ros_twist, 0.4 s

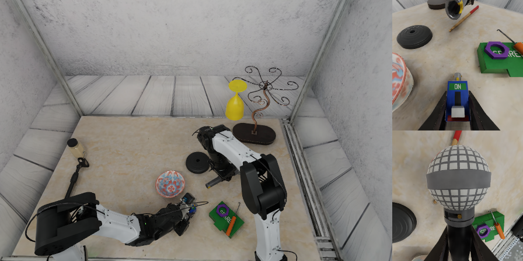R 330 -188 94, -4 -29 -96, -82 -54 20, 31. L 206 -41 33, 57 -55 -61, -70 -71 -2, 30. Camera -131 -80 895, 66 2 -75, 2 -100 -1

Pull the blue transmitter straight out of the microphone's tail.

right_twist: {linear: {x: 0.000, y: 0.000, z: 0.000}, angular: {x: 0.00, y: 0.00, z: 0.00}}
right_gripper: {position: 0.017}
left_twist: {linear: {x: 0.000, y: 0.000, z: -0.022}, angular: {x: -0.01, y: 0.00, z: 0.00}}
left_gripper: {position: 0.018}
